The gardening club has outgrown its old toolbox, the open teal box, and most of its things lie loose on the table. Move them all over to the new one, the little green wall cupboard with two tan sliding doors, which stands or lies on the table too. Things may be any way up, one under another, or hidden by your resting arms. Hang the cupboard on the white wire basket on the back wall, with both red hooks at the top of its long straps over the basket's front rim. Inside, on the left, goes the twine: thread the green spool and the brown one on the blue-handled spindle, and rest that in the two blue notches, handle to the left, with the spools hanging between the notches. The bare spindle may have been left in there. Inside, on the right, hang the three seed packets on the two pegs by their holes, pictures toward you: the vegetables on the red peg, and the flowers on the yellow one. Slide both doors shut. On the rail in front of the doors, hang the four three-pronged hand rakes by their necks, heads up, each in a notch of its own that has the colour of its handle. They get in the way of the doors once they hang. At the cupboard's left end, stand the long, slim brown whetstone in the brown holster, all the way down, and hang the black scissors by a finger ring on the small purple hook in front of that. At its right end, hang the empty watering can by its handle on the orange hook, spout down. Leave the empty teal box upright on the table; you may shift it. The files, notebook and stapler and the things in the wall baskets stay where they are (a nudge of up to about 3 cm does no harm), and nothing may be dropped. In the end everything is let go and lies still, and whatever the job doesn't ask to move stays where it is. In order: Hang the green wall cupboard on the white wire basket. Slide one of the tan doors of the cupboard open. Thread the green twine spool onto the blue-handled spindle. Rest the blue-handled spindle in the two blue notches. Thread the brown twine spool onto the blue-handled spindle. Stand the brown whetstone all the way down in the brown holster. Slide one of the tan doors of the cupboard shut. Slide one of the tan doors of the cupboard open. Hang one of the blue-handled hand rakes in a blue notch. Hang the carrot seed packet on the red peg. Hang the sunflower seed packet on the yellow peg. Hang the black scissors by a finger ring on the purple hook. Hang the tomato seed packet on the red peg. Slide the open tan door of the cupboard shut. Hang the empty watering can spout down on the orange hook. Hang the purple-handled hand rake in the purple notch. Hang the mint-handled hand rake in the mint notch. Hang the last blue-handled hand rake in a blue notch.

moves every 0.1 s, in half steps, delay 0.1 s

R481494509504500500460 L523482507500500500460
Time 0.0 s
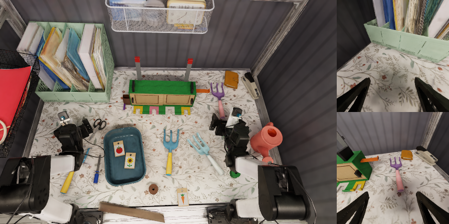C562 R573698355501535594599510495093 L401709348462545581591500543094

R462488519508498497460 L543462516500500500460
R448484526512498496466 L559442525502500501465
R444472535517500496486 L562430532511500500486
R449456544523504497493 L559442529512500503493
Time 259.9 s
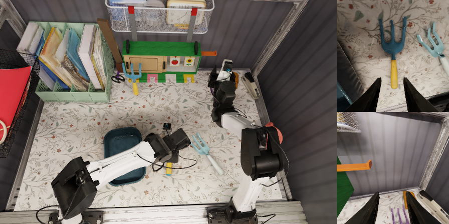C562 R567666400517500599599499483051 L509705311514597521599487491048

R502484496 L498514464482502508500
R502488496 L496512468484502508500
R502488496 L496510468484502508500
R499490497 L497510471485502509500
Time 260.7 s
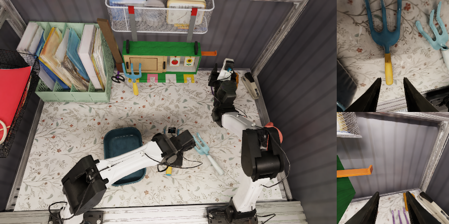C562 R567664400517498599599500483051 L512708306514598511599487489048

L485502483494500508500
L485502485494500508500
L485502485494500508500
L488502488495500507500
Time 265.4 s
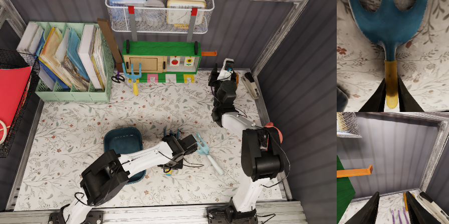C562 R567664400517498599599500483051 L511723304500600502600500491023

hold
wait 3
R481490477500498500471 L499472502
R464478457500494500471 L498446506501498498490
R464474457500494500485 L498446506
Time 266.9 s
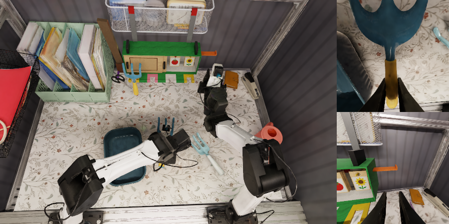C562 R551659388511499599599500489023 L503707311501598521599501489023

R447494487 L473424560545506486490
R437496491502496501500 L472416566550506484490
R432496496502496501500 L471414570553506483490
R442496500 L475426561547506485490
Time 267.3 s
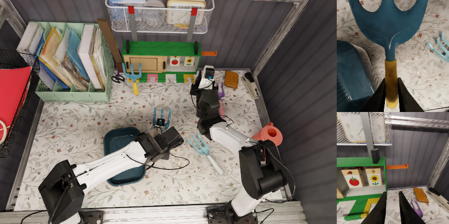C562 R542659385508499600600500492023 L497699317505593538599500486023

R431500504502496501500 L473422569553504483490
R426506506500496500500 L471418575558506481490
R441506506 L477430560548504483490
R431508504500496500500 L476422568553506481490
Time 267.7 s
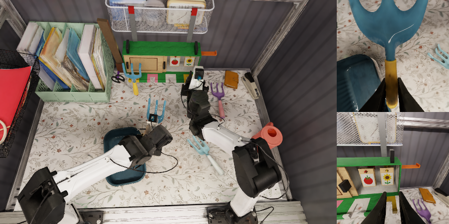C562 R532659385505499600600501495023 L490694324509584553599500483023

R427508504500496500500 L477420575560506480490
R411508506500494500500 L465424579565508479490
R400512502498494499500 L459420587572506478490
R409514501498494499500 L467414590575508475490
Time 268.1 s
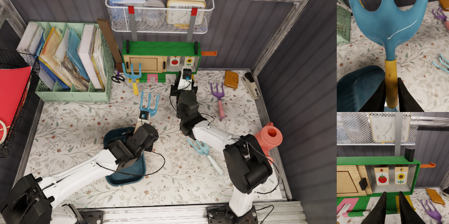C562 R520660385502498600600501498023 L483692331513573567598501480023

R419514501 L469412589580510475490
R451512503 L489410569564510477490
R462510504499500497500 L495406563565512475490
R468508504 L500402558563512474490
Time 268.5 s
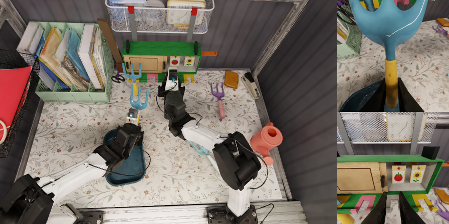C562 R509661385499499600600501501023 L474692341516556582598503479023

R465506505499498497500 L491416553559512477490
R468508504 L494428541547508481490
R473510502 L499432534544510484490
R478510502 L502434527541510485490
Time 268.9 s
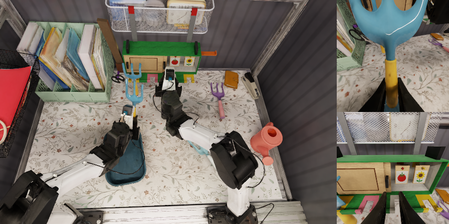C562 R506661385499498600600501501023 L472688348521540589597501477023

R478508502 L496442524538510486490
R478508502 L493446521536508487490
R477508503 L494444519536508487490
R479508504 L497442518536508487490
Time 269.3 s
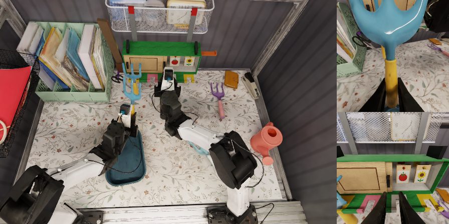C562 R505661385499499600600501501023 L470687351523532592597501475023

R479508504 L495442517536508487490
R480508502 L497444512533506488490
R480508500 L500446506529506488490
R482508501 L504446502524506490490
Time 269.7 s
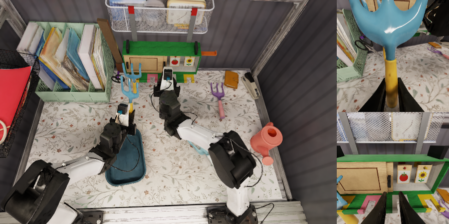C562 R505661385499499600600501501023 L468687353524526594597501475023

R484508502 L504448502522506490490
R484508502 L502452501521504491490
R484508502 L502452501521504491490
R487508501 L500456500518504492490
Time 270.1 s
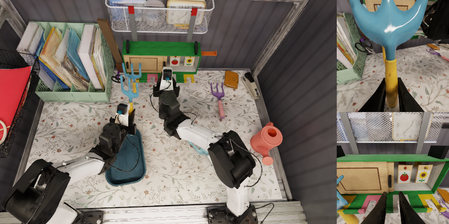C562 R504662385499499600600501501023 L469685354526522594596501473023

R491504501 L500462500516502494490
L500466500511502494490
L502472501509500495490
L500480500506500496490
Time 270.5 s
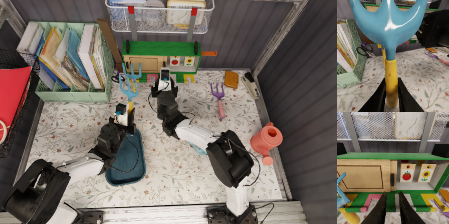C562 R503662385499499600600500501023 L469682354528517595596500472023

L500486500
L500492500
hold
hold
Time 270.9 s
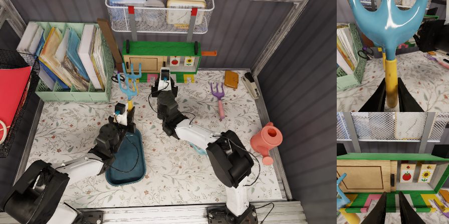C562 R503662385499499600600500501023 L469680354528514595596500472023

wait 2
R503500519
R504498536
R506498552
R507502555
